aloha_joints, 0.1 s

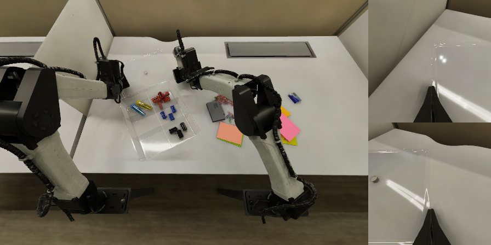R joints 31 152 120 -4 1 2, 590 44 17, 70 40 -59, 48 -88 -2, 1. L joints -3 122 67 13 -25 -20, 522 351 20, 70 38 -60, 47 -88 -1, 1. Camera 57 5 554, 41 1 -91, 1 -100 -1
[-0.059, 2.133, 1.171, 0.233, -0.432, -0.349, 0.01, 0.547, 2.653, 2.092, -0.069, 0.022, 0.039, 0.01]

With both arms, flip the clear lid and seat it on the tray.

[-0.055, 2.072, 1.282, 0.084, -0.417, -0.334, 0.00, 0.540, 2.619, 2.213, -0.216, 0.040, 0.032, 0.00]
